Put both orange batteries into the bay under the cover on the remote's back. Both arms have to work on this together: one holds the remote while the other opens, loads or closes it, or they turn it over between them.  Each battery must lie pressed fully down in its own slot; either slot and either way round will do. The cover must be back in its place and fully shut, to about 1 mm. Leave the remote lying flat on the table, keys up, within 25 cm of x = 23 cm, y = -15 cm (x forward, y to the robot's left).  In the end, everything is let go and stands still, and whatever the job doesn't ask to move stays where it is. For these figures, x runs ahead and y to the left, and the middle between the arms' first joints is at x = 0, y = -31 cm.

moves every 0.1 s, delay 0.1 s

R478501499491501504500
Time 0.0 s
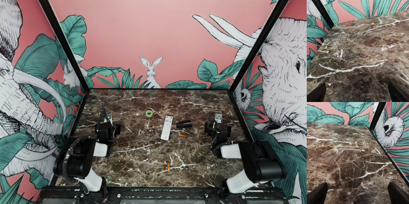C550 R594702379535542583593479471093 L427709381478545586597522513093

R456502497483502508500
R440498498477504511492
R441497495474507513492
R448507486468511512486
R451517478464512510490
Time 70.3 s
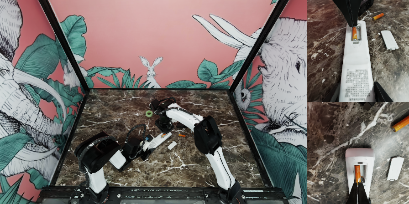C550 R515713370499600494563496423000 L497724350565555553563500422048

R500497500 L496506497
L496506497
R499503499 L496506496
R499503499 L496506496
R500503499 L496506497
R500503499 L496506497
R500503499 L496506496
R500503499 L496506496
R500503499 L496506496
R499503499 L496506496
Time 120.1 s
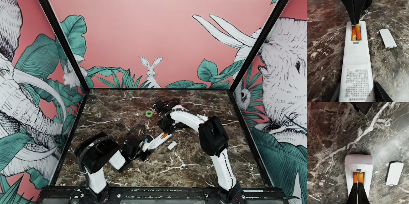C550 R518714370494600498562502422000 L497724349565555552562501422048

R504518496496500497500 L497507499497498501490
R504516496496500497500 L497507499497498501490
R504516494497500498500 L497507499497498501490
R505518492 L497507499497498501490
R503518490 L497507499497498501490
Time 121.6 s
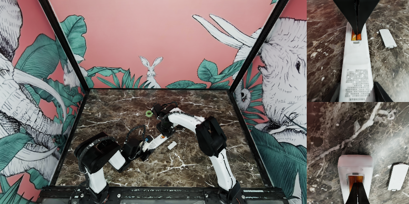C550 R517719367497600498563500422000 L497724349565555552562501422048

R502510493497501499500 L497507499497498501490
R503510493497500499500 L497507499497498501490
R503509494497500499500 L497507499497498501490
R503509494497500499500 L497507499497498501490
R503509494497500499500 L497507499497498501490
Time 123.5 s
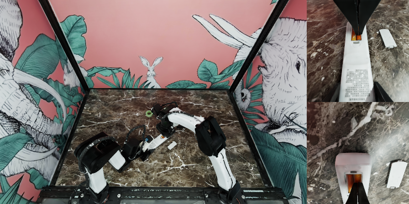C550 R516718367497600495562498422000 L497724349565555552562501422048

R512472491505499496538 L497507499497498501490
R525478479508499492538 L497507499497498501490
R533487473510499490530 L497507499497498501490
R529486482514499491507 L497507499497498501490
R519490497516500495500 L497507499497498501490
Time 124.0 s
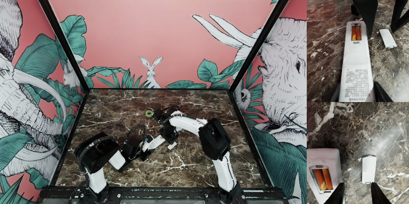C550 R523717356507599492563490423042 L497724349565555552562501422048

R514495504515500496500 L497507499497498501490
R508492510513500498500 L497507499497498501490
R503487514512500500500 L497507499497498501490
R499481516511500502500 L497507499497498501490
R499480514510500502500 L497507499497498501490
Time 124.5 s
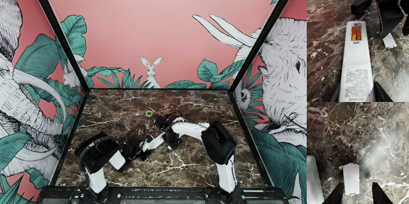C550 R528720352512599498563490423043 L497724349565555552562501422048

R500480512509500501500 L497507499497498501490
R501481511509500501500 L497507499497498501490
R501484510507500500500 L497507499497498501490
R501490506504500500500 L497507499497498501490
R501497503 L497507499497498501490
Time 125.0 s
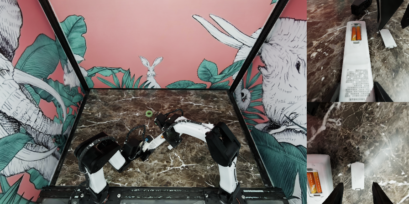C550 R528716355511599505563497422043 L497724349565555552562501422048

L497507499497498501490
L497507499497498501490
L497507499497498501490
L497507499497498501490
R499506499500499500500 L497507499497498501490
R499513497500498500500 L497507499497498501490
R499518497 L497507499497498501490
R501523497 L497507499497498501490
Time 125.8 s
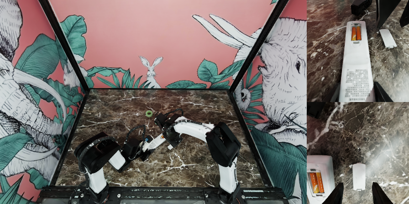C550 R528716355511599507563498423043 L497724349565555552562501422048

R501522498 L497507499497498501490
R501522498 L497507499497498501490
R501522498 L497507499497498501490
R502524497498498498500 L497507499497498501490
R502521497498498498500 L497507499497498501490
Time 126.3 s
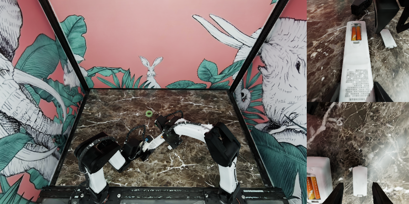C550 R528719355510599508563500423043 L497724349565555552562501422048

R503518496498498498500 L497507499497498501490
R503515496498498498500 L497507499497498501490
R503514496498498498500 L497507499497498501490
R503513495497498498500 L497507499497498501490
R504513495497498498491 L497507499497498501490
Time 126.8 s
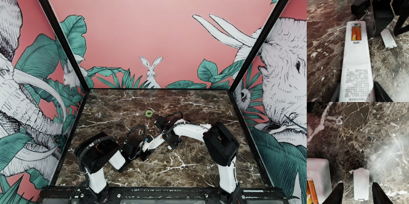C550 R527721355509599509563501423043 L497724349565555552562501422048

R503512495497498498491 L497507499497498501490
R502508497498499499495 L497507499497498501490
R500504498 L497507499497498501490
R500504498 L497507499497498501490
R500504498 L497507499497498501490
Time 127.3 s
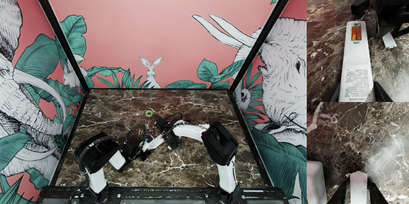C550 R528723355511599507564499424035 L497724349565555552562501422048

R501504498499500500491 L497507499497498501490
R500504498499500500491 L497507499497498501490
R501504497498500499482 L497507499497498501490
R502504497498500499483 L497507499497498501490
R502504497498500499484 L497507499497498501490
R502504497498500499491 L497507499497498501490
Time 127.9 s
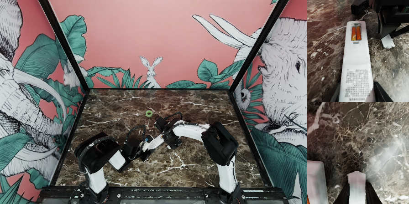C550 R528723355510599508565500424023 L497724349565555552562501422048

R502504497498500499491 L497507499497498501490
R501490497498500499491 L497507499497498501490
R501476497 L497507499497498501490
R501465497 L497507499497498501490
R499454500 L497507499497498501490
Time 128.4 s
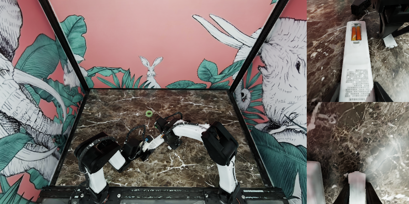C550 R529722354512599506565496424023 L497724349565555552562501422048

R497452502 L497507499497498501490
R497451502502500503490 L497507499497498501490
R486457515497501512490 L497507499497498501490
R473462530493502520490 L497507499497498501490
R467468537490502525490 L497507499497498501490
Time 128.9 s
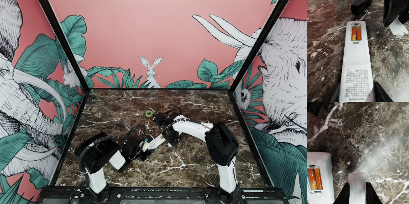C550 R526712356510599502565495424023 L497724349565555552562501422048

R470480535487502523490 L497507499497498501490
R476489519487500519490 L497507499497498501490
R478490511489499516490 L497507499497498501490
R485492503493499512490 L497507499497498501490
R490495502497500509490 L497507499497498501490
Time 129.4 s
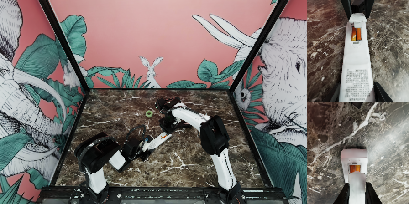C550 R517712368489599489563499422023 L497724349565555552562501422048

R494499502499500507490 L497507499497498501490
R496505503501501506490 L497507499497498501490
R497502505501501505490 L497507499497498501490
R496497507502501505490 L497507499497498501490
R495491509503501505490 L497507499497498501490
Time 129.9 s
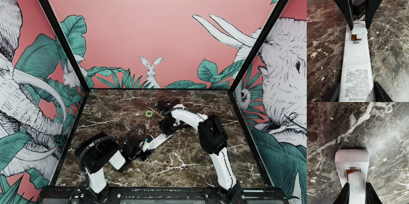C550 R517716366487598485563497423023 L497724349565555552562501422048

R496489508503501505490 L497507499497498501490
R497488507503501504490 L497507499497498501490
R497488507502501504490 L497507499497498501490
R497489506502501504490 L497507499497498501490
R497489505502501504490 L497507499497498501490
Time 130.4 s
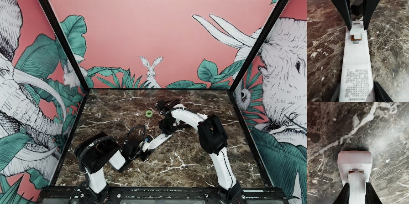C550 R517716367485598486563498422023 L497724349565555552562501422048

R496489505503500503490 L497507499497498501490
R496490504503500502490 L497507499497498501490
R497490503503500502490 L497507499497498501490
R497491503 L497507499497498501490
R498492502 L497507499497498501490
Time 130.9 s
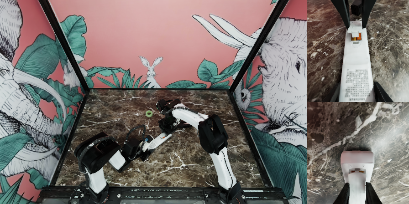C550 R516715368483598487563500422023 L497724349565555552562501422048

R499496501 L497507499497498501490
L497507499497498501490
L497507499497498501490
L497507499497498501490
R502504499498500499490 L497507499497498501490
R503508499497500498490 L497507499497498501490
R503507499497500498490 L497507499497498501490
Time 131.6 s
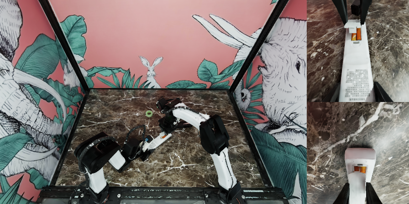C550 R516713369482598488563502422023 L497724349565555552562501422048

R504508498497500498490 L497507499497498501490
R505510496496500497490 L497507499497498501490
R505511496496500497490 L497507499497498501490
R505511496496500497490 L497507499497498501490
R505511496496500497490 L497507499497498501490
R505510497497500497490 L497507499497498501490
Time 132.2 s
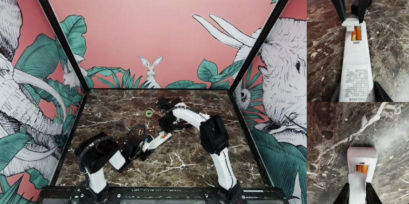C550 R515713369482598489563503422023 L497724349565555552562501422048

R504510498497500498490 L497507499497498501490
R503507498 L497507499497498501490
R502504499 L497507499497498501490
L497507499497498501490
L497507499497498501490
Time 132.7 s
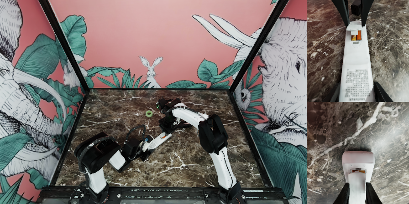C550 R517715369484598486563499422023 L497724349565555552562501422048

L497507499497498501490
R500503499 L497507499497498501490
R500505498499500499490 L497507499497498501490
R501508498 L497507499497498501490
R501510498498500498490 L497507499497498501490
R501508498 L497507499497498501490
R501506498 L497507499497498501490
R500504499 L497507499497498501490
R500503499 L497507499497498501490
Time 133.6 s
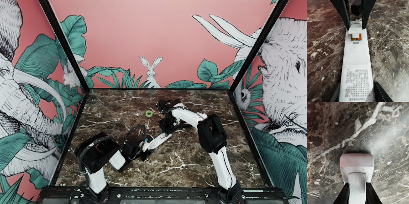C550 R517717368485598485563498422023 L497724349565555552562501422048

R500503499 L497507499497498501490
R500503499 L497507499497498501490
R500503499 L497507499497498501490
R500503499 L497507499497498501490
R500503499 L497507499497498501490
R500503499 L497507499497498501490
R500503499 L497507499497498501490
R500503499 L497507499497498501490
R500503499 L497507499497498501490
R502502500 L497507499497498501490
R504502502 L497507499497498501490
R506501504 L497507499497498501490
R508501505 L497507499497498501490
R510500507 L497507499497498501490
R512500508 L497507499497498501490
R511500508 L497507499497498501490
R511500508 L497507499497498501490
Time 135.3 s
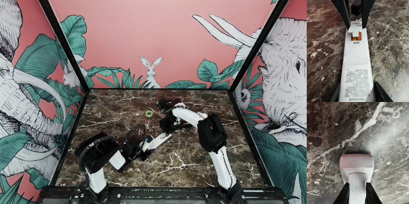C550 R517717369483597483563497422023 L497724349565555552562501422048

R509501507 L497507499497498501490
R509501507 L497507499497498501490
R509500507 L497507499497498501490
R509500507 L497507499497498501490
R509501506 L497507499497498501490
R509501506502501498490 L497507499497498501490
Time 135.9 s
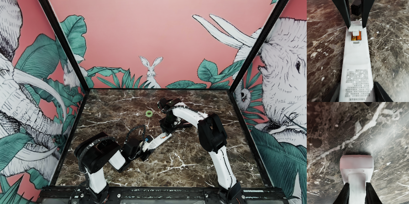C550 R517717369483597482563497423023 L497724349565555552562501422048

R508500506502501498490 L497507499497498501490
R508501506502501498490 L497507499497498501490
R508501505502501497490 L497507499497498501490
R507501505502501497490 L496507498497498501490
R507501505502501497490 L496507499497498501490
R507501505502501497490 L496507498497498501490
R507501505502501497490 L496507498497498501490
R507501505502501497490 L496507498497498501490
R507501505502501497490 L496507498497498501490
R507501505502501497490 L496507498497498501490
R507501505502501497490 L496507498497498501490
R507501505502501497490 L496507498497498501490
R507501505502501497490 L496507498497498501490
R504501503504502496490 L496507498497498501490
R501502501507503495490 L496507498497498501490
R500502500508503493490 L496507499497498501490
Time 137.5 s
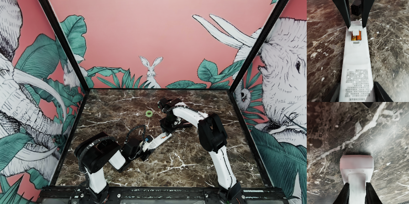C550 R518717369482597482563497423023 L497724349565555552562501422048

R499502499509502491490 L496507498497498501490
R499501499508502492490 L496507498497498501490
R500501499506502494490 L496507498497498501490
R500500499504502496519 L496507498497498501490
R500500499503501497519 L496507498497498501490
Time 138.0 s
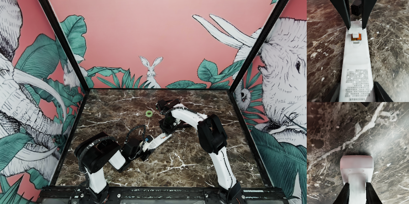C550 R518717369488598488563498422026 L497724349565555552562501422048

R498499498503501498513 L496507498497498501490
R488496493 L496507498497498501490
R485496491499500504500 L496507499497498501490
R487496491499499504500 L496507498497498501490
R487496492499499504500 L496507498497498501490
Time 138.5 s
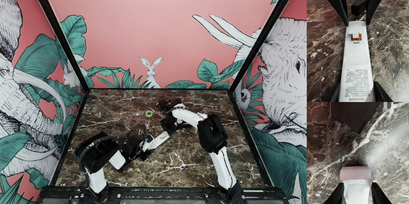C550 R521718371494599492560498420041 L497724349565555552562501422048

R489496492498498504500 L496507498497498501490
R490486491498499503500 L496507498497498501490
R492477493 L496507498497498501490
R490476491502500498500 L496507498497498501490
R485475490506500496500 L496507498497498501490
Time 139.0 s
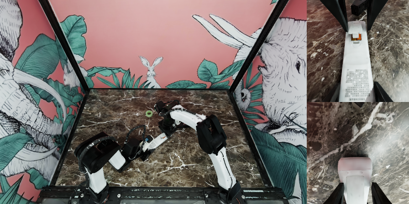C550 R518718368492599490561497421041 L497724349565555552562501422048

R488479493507500496500 L496507498497498501490
R495480500506500497500 L496507498497498501490
R503481508505502499500 L496507498497498501490
R506482512505502499500 L496507499497498501490
R506482512505502500500 L496507498497498501490
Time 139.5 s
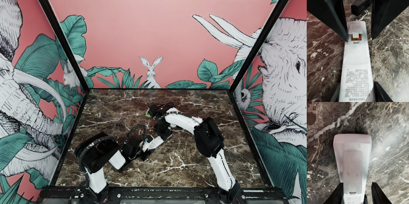C550 R512716363496600491564496423041 L497724349565555552562501422048

R506482512505502500500 L496507498497498501490
R505484511504502500500 L496507498497498501490
R503489507 L496507498497498501490
R502497502 L496507498497498501490
R501502498 L496507498497498501490
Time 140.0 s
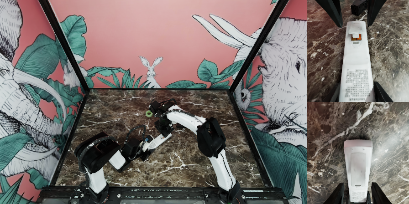C550 R513711366496600496562500421041 L497724349565555552562501422048

R500503498 L496507498497498501490
R500503498 L496507498497498501490
R500503498 L496507498497498501490
R500503499 L496507498497498501490
R500503499 L496507498497498501490
R500503499 L496507498497498501490
R500503499 L496507498497498501490
R500503499 L496507498497498501490
R500502499 L496507498497498501490
R500502499500499500491 L496507498497498501490
R500502499500499500491 L496507498497498501490
R499502499500500500482 L496507498497498501490
R498500501500500501482 L496507498497498501490
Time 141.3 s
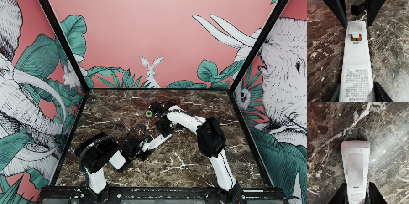C550 R514712365497600495562498421030 L497724349565555552562501422048

R498499502500500501483 L496507498497498501490
R498499502500500501487 L496507498497498501490
R498499501500500501490 L496507498497498501490
R498499501500500501495 L496507498497498501490
R498499501 L496507498497498501490
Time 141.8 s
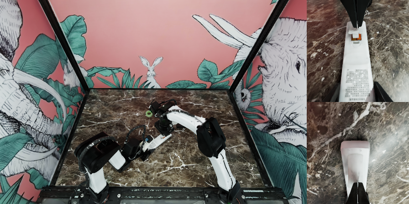C550 R514712365497600495562498421000 L497724349565555552562501422048

R498499501 L496507498497498501490
R498499501 L496507498497498501490
R498506502 L496507498497498501490
R499513502 L496507498497498501490
R500519501 L496507498497498501490
R502524499 L496507498497498501490
R504527497 L496507498497498501490
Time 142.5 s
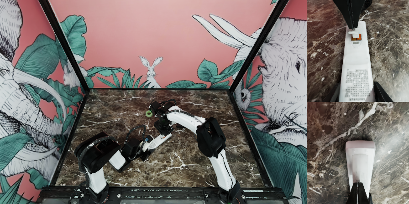C550 R513713367495600497562501421000 L497724349565555552562501422048

R504527497 L496507498497498501490
R505528496 L496507498497498501490
R506529495498500498500 L496507498497498501490
R506525495498500497500 L496507498497498501490
R506521496498500497500 L496507498497498501490
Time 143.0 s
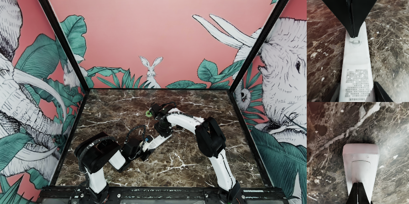C550 R513717367493600498562503421000 L497724349565555552562501422048

R507520494497500496500 L496507498497498501490
R507520494497500496500 L496507498497498501490
R507520494497500496500 L496507498497498501490
R507520494497500496500 L496507499497498501490
R506517494497500497500 L496507498497498501490
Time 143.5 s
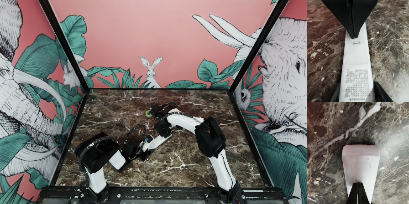C550 R513718367493600499562503421000 L497724349565555552562501422048

R506516495497500497500 L496507498497498501490
R507516494496500496500 L496507498497498501490
R507516494496500496500 L496507498497498501490
R508506497496500496500 L496507498497498501490
R509496500496500496500 L496507498497498501490
R513493505497500497500 L496507498497498501490
R517491508497500497500 L496507498497498501490
R519495510498500498500 L496507498497498501490
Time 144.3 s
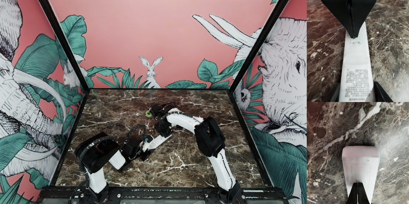C550 R514718367494600497561501421000 L497724349565555552562501422048

R516498509 L496507498497498501490
R509505505 L496507498497498501490
R505511501 L496507498497498501490
R503511499 L496507498497498501490
R504510498 L496507498497498501490
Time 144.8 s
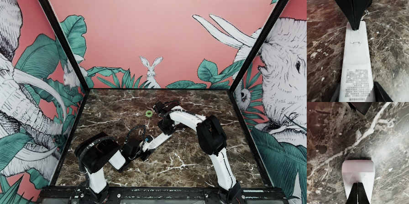C550 R518718370495600497560501420000 L497724349565555552562501422048

R504510498499498498500 L496507498497498501490
R504510498498498498500 L496507498497498501490
R504510498498498498500 L496507498497498501490
R504510498498498498500 L496507499497498501490
R503497498498498498500 L496507498497498501490
R501484498 L496507498497498501490
R493477493 L496507498497498501490
R486471487 L496507498497498501490
R485473482 L496507498497498501490
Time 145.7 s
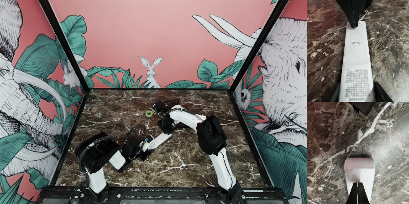C550 R517715370495600497561500421000 L497724349565555552562501422048

R484475478 L496507498497498501490
R491480484 L496507498497498501490
R497483492 L496507498497498501490
R501486497 L496507498497498501490
R501487499 L496507498497498501490
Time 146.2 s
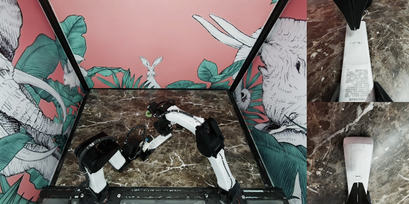C550 R512712365496600495563498422000 L497724349565555552562501422048

R501487500 L496507498497498501490
R501487500 L496507498497498501490
R500488501 L496507498497498501490
R500490500 L496507498497498501490
R500492501 L496507498497498501490
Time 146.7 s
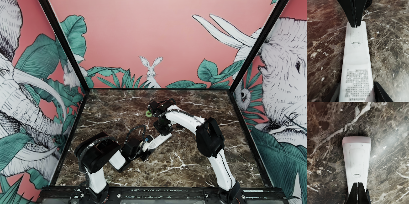C550 R512710365497600494562498421000 L497724349565555552562501422048

R501494500 L496507498497498501490
R500495501 L496507498497498501490
R500495502 L496507498497498501490
R500497501 L496507498497498501490
L496507498497498501490
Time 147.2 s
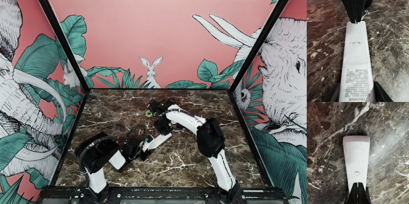C550 R512708365496600495562498421000 L497724349565555552562501422048

L496507498497498501490
L496507498497498501490
L496507498497498501490
R512491495508500511515 L496496498499498499490
R525481489516500522515 L497485499500498497490
R533472485522499531525 L497473499502498495490
R525462498528499539515 L500463502504498492490
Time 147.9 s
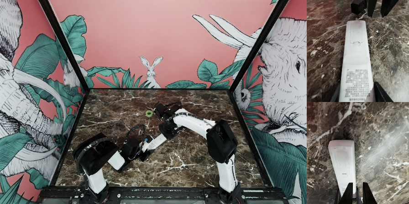C550 R521706358490599500560506421017 L496723347564557551563499422048

R516465506531497541522 L506454507498496484490
R514471503530495540515 L513446511491494477490
R512471502530493540522 L519440515485493470490
R509466503531493540515 L523436519481491466490
R495463509532492540520 L526432521480490463490
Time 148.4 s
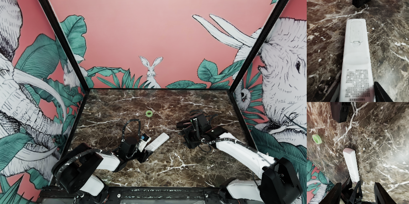C550 R539694351450580533541556428053 L494720342566563541567475430048

R483461513533491539513 L527429522480489461490
R472462518533490538517 L527427522481489461490
R468461521533492538510 L527424523481489460490
R474461518527493529505 L527422523482490460490
R481463514522495521500 L528419523483490459490
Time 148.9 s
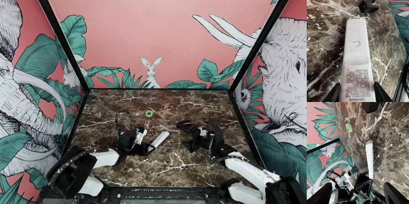C550 R538690354425543550514584448079 L498712342577558527564431466048

R487466508518495515500 L528417523484490459490
R491475503513495509500 L528414523485490458490
R493486500509495506500 L527412524486490458490
R494494498506496504500 L526410525487490457490
R495496498505496503500 L526407526489489457490
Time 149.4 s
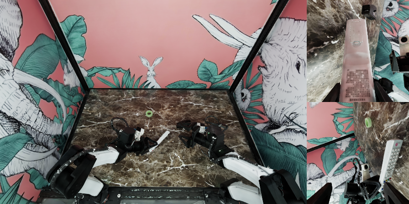C550 R535682357420526554502592460079 L503704341587546521543411517048

R496496498504497502500 L525404526490489456490
R497493500505498502500 L521409524501492463490
R497492501505498502500 L518415522513496470490
R499495501503499501500 L515420519522500475490
L514424517526501478490
